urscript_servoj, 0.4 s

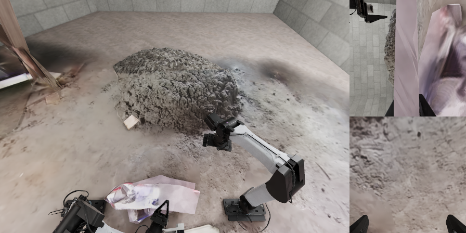R joints 30 90 77 -72 7 43, 266 -268 153, 15 -5 -99, -23 -97 2, 94. L joints -113 123 75 -39 -81 -1, 4 -12 101, 90 -40 -15, -16 1 -99, 22. Camera -94 -36 872, 62 -2 -79, -1 -100 1
servoj([0.5296, 1.5698, 1.3511, -1.2512, 0.1261, 0.7574]) # right
rq_move(1) # right
servoj([-1.9802, 2.1451, 1.3019, -0.6885, -1.4213, -0.0175]) # left
rq_move(197) # left

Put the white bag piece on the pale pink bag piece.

servoj([-2.0027, 2.1665, 1.3433, -0.9063, -1.3886, -0.1633]) # left
rq_move(121) # left
